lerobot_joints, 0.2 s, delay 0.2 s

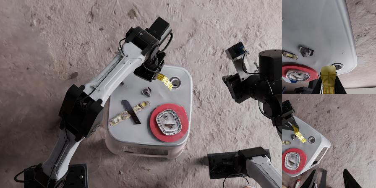R joints 6 61 65 -62 -10 -17, 256 -254 233, 50 23 -84, 42 -91 0, 47. L joints -43 138 124 -74 17 -99, 319 -47 71, -17 -23 -96, 83 -56 -2, 20. Camera 60 21 1065, 19 -2 -98, -8 -100 0
{"right_j1.pos": 5.7, "right_j2.pos": 61.3, "right_j3.pos": 64.5, "right_j4.pos": -61.9, "right_j5.pos": -10.1, "right_j6.pos": -16.6, "right_grip.pos": 50, "left_j1.pos": -42.7, "left_j2.pos": 138.1, "left_j3.pos": 124.1, "left_j4.pos": -74.4, "left_j5.pos": 16.8, "left_j6.pos": -99.2, "left_grip.pos": 21}

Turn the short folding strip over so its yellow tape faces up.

{"right_j1.pos": 5.7, "right_j2.pos": 61.3, "right_j3.pos": 64.5, "right_j4.pos": -61.9, "right_j5.pos": -10.1, "right_j6.pos": -16.6, "right_grip.pos": 51, "left_j1.pos": -40.9, "left_j2.pos": 139.3, "left_j3.pos": 119.9, "left_j4.pos": -69.2, "left_j5.pos": 12.7, "left_j6.pos": -97.5, "left_grip.pos": 16}
